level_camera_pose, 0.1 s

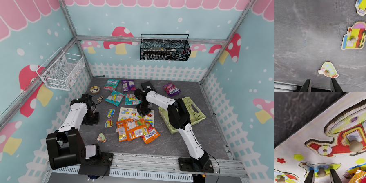R 47 812 432, -11 99 -13, 75 -1 -66, 24. L -282 732 323, 0 100 0, 98 0 20, 28. Camera 833, 1 77 64, 100 -1 0
R512703358489599487575499434024 L430683331500600500598500520028

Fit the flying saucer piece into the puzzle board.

R512693358489598486575500434025 L430683331501600500598499520028
